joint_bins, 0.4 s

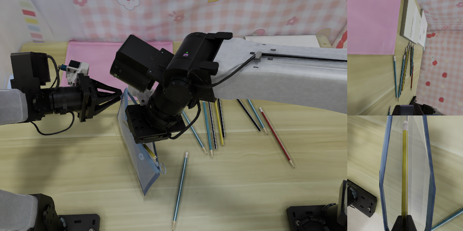R joints 64 111 94 -54 -12 47, 164 108 128, -5 38 -92, 31 -87 -38, 6. L joints 3 86 32 2 62 -43, 297 179 100, 34 -86 -38, 15 -34 93, 16. Camera -52 59 596, 50 -3 -87, -4 -100 1

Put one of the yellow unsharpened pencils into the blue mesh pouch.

128 127 127 129 129 129 58 128 128 128 128 128 128 0
